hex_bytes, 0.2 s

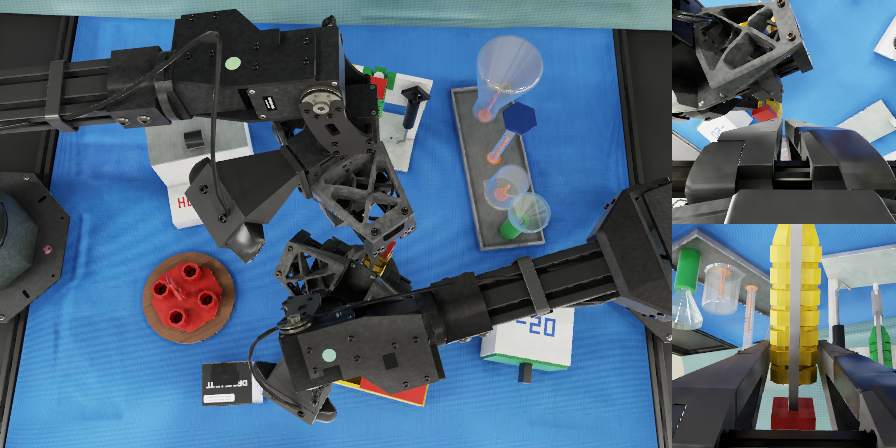R 46 636 138, 33 80 50, -86 3 51, 24. L 19 553 167, 10 98 -16, -56 19 80, 0. Camera 819, 1 96 27, 100 -1 0

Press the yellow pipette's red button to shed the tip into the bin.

800800800800800800FFF76C7C088984F869815FFF
